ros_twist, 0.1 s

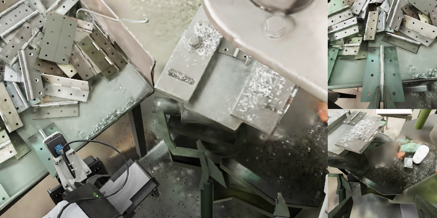R 187 -171 694, 83 3 -56, 4 -100 1, 92. L 219 242 547, 54 64 -54, 72 -69 -10, 6. Camera 62 27 1297, 37 6 -93, 16 -99 0

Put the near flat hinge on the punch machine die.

right_twist: {linear: {x: 0.000, y: 0.000, z: 0.000}, angular: {x: 0.00, y: 0.00, z: 0.00}}
right_gripper: {position: 0.092}
left_twist: {linear: {x: 0.013, y: -0.143, z: 0.215}, angular: {x: 0.05, y: 0.05, z: -0.99}}
left_gripper: {position: 0.000}
